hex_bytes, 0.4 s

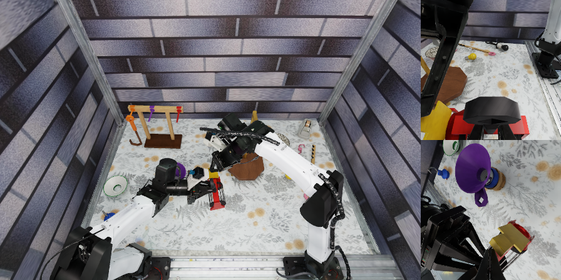R 7 669 402, -57 82 -7, 65 50 58, 2. L 5 707 348, 95 28 13, 13 1 -99, 16. Camera 893, 0 78 63, 100 0 0

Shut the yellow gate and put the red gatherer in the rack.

79487B8CA7FC7ED7FAFD2800800800800800800FFF
